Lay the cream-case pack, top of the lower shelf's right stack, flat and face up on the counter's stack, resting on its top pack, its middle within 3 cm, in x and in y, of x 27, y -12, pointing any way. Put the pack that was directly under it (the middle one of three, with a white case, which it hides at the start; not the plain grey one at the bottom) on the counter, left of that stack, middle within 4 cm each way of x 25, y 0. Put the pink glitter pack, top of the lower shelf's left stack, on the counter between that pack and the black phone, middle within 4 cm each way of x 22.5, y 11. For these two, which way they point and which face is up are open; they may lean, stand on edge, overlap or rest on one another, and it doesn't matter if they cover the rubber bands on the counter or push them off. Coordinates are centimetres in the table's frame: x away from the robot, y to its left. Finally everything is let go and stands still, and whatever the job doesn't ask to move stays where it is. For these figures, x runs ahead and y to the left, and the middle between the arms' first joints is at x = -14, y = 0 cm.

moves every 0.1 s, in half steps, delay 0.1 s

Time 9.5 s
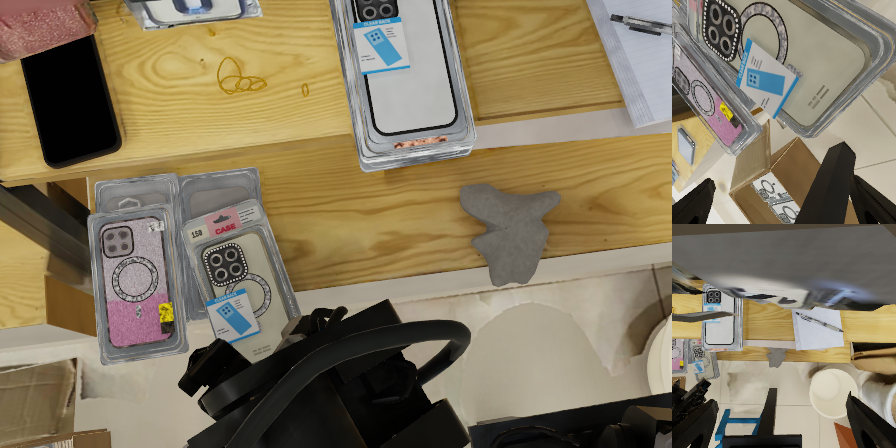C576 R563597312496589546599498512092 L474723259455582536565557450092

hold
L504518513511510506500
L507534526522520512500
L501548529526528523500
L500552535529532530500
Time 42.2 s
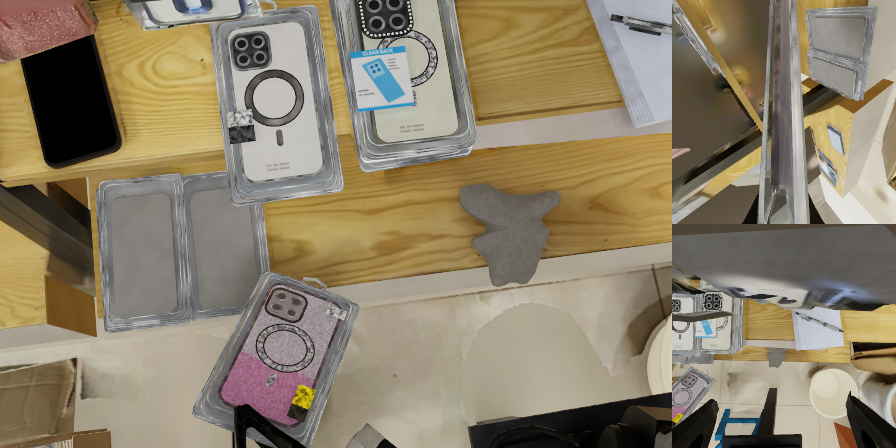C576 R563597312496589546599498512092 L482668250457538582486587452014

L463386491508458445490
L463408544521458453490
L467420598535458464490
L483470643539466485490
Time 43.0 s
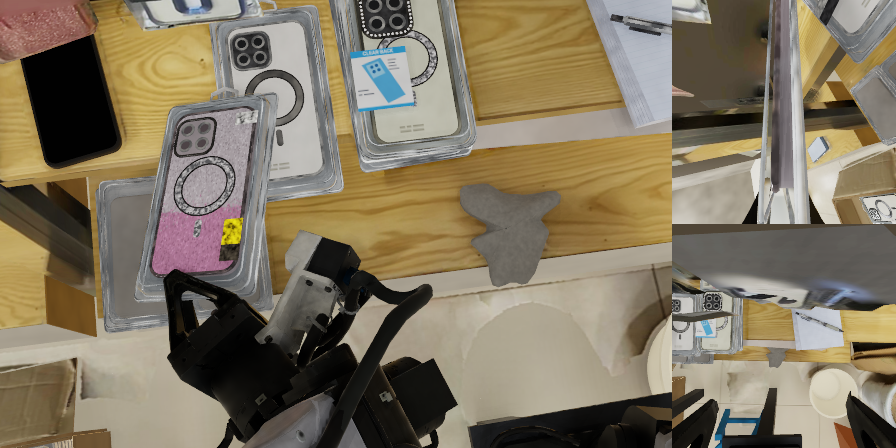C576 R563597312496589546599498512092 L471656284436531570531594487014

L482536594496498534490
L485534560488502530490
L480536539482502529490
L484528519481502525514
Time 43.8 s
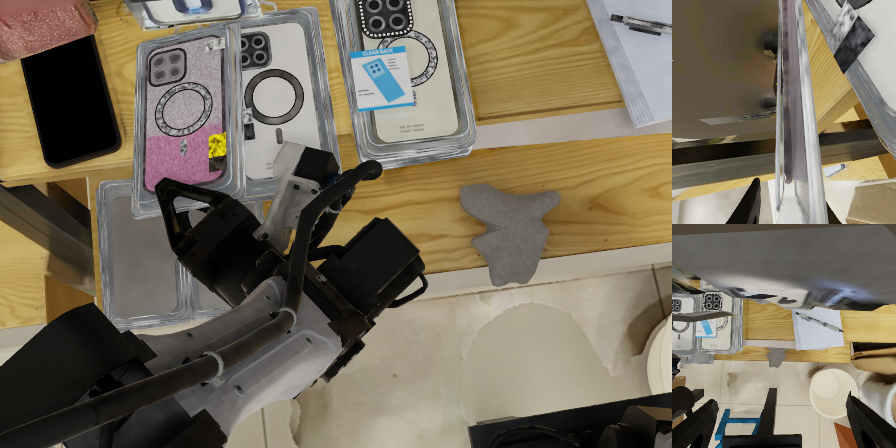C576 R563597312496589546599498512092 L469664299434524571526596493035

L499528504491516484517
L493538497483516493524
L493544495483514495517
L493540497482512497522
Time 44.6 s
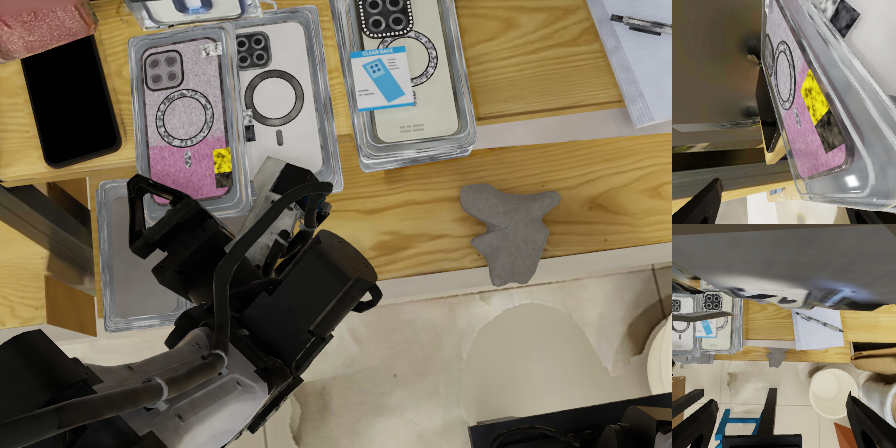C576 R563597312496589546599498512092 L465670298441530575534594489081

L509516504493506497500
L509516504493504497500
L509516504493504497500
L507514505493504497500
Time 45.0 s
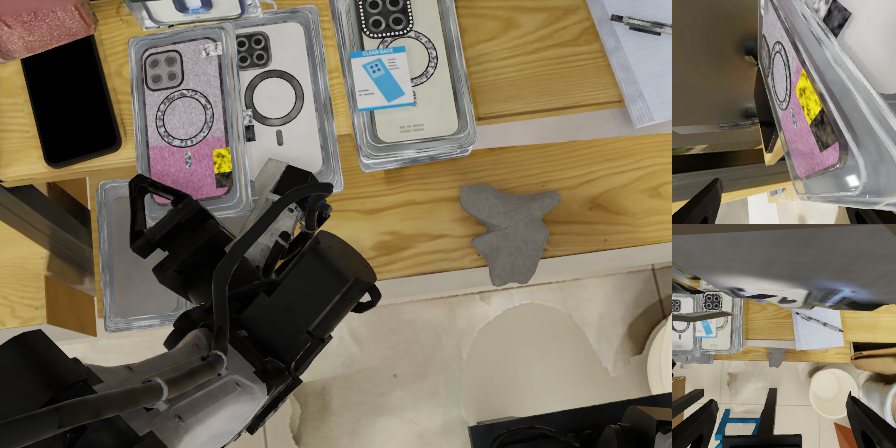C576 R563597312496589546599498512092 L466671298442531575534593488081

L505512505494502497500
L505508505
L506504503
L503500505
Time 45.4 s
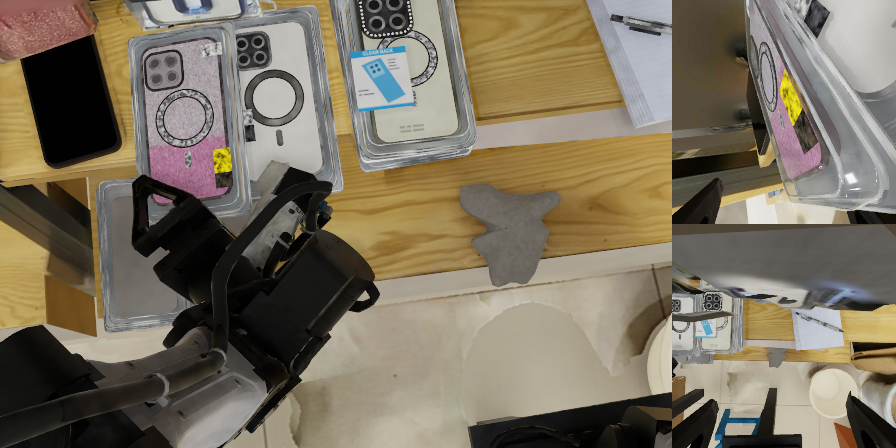C576 R563597312496589546599498512092 L466672298443534575535592484081

L502498502
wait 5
L500506480500496502500
L500512459500494502500
L514510446504494499500
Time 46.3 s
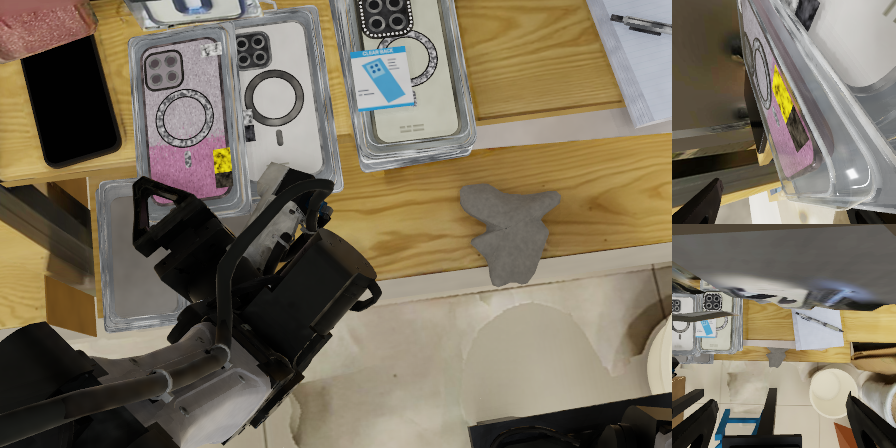C576 R563597312496589546599498512092 L465674294441536572531593479081

L535500444514496492500
L551494459521498484500
L556494472526500479500
L539494487524500480500
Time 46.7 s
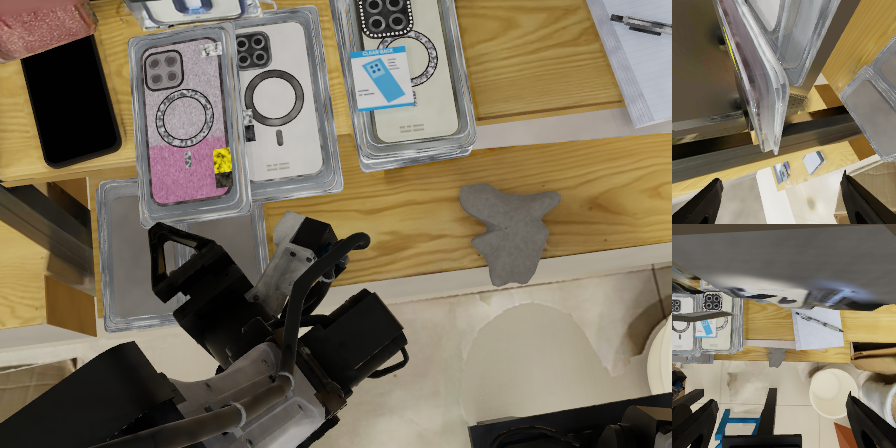C576 R563597312496589546599498512092 L470675286441535573529593478081

L521496496519498485500
L506492499512498492500
L506492499509500496500
L504492499506502499500
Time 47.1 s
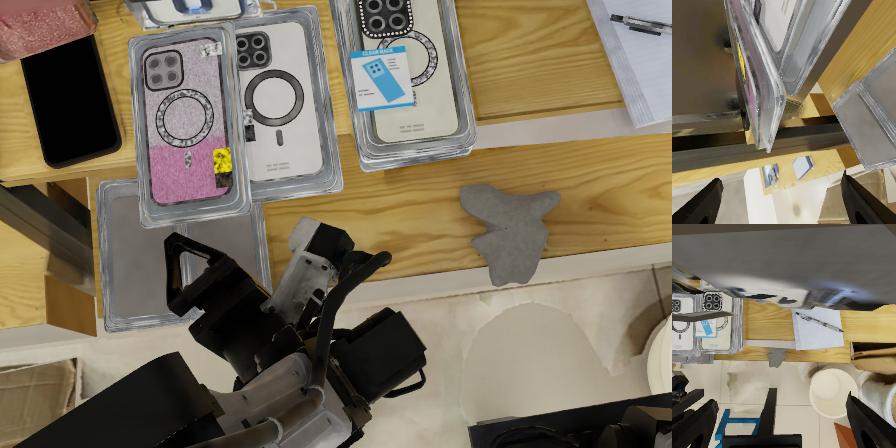C576 R563597312496589546599498512092 L472675285442535573535592483081

L504492499506502499500
L504494499
L502496500
hold
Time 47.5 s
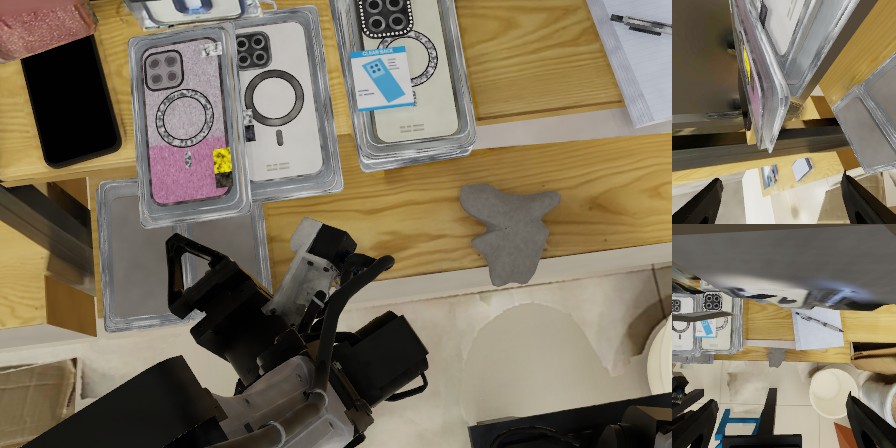C576 R563597312496589546599498512092 L473675285443534575535592486081

hold
hold
hold
hold
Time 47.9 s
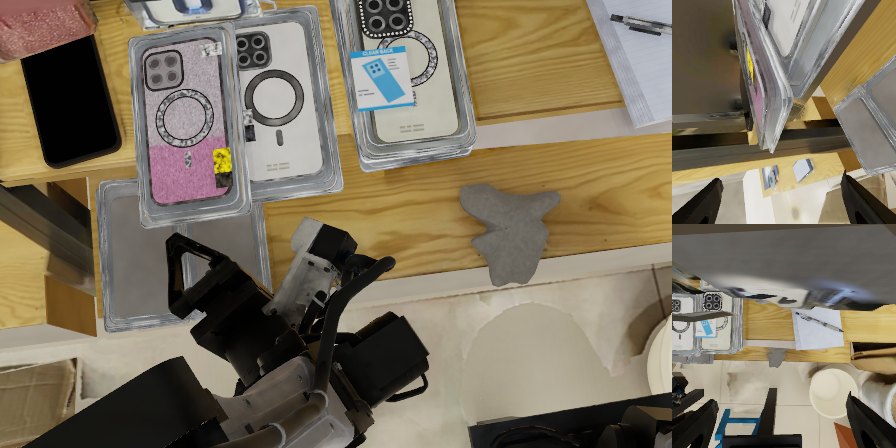C576 R563597312496589546599498512092 L473674286443533575535593486081

hold
hold
hold
hold
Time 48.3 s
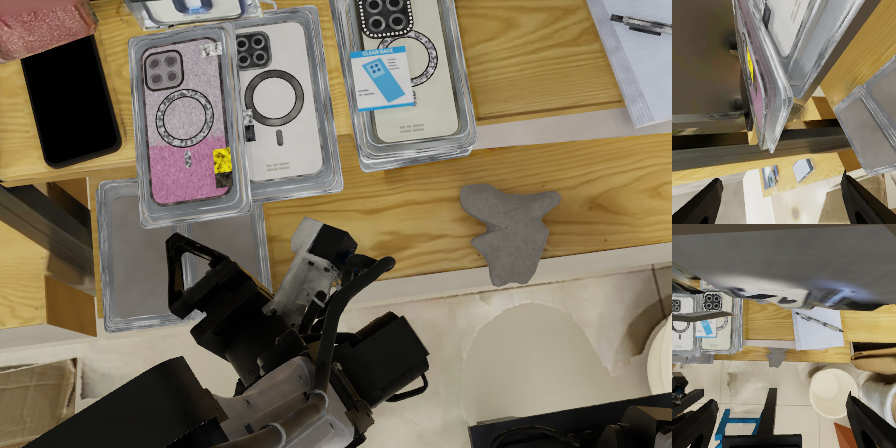C576 R563597312496589546599498512092 L473674286443533575535593486081

hold
hold
hold
hold
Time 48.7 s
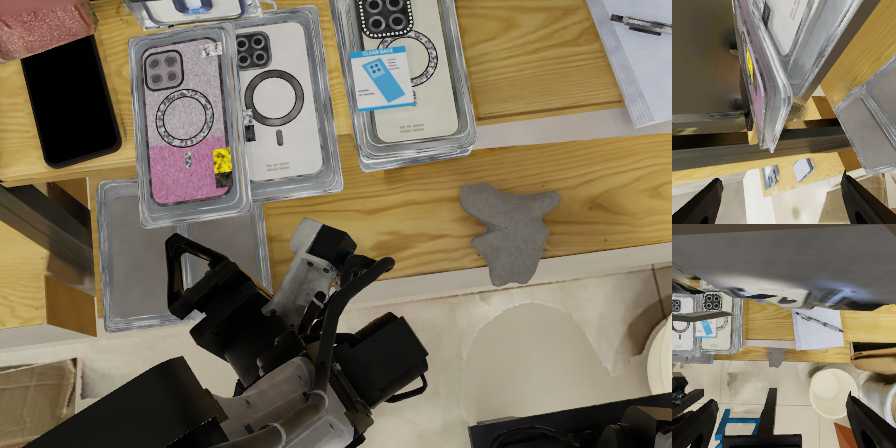C576 R563597312496589546599498512092 L473675285443533575535593486081

hold
hold
hold
hold
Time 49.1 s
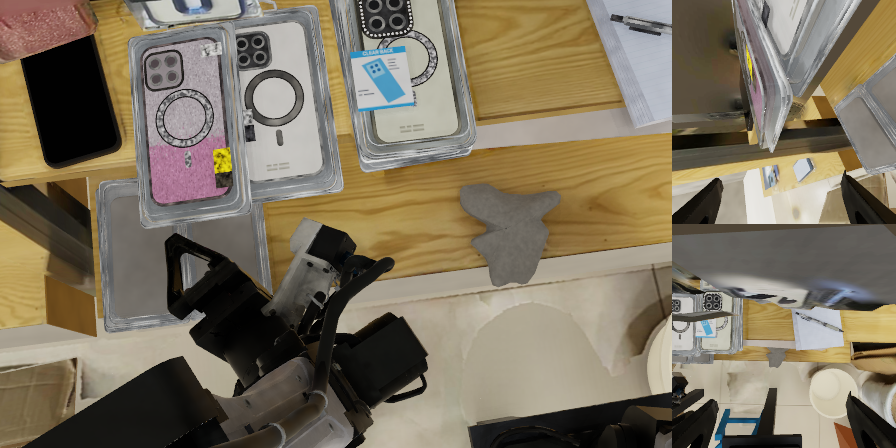C576 R563597312496589546599498512092 L473675285443533575535593486081

done
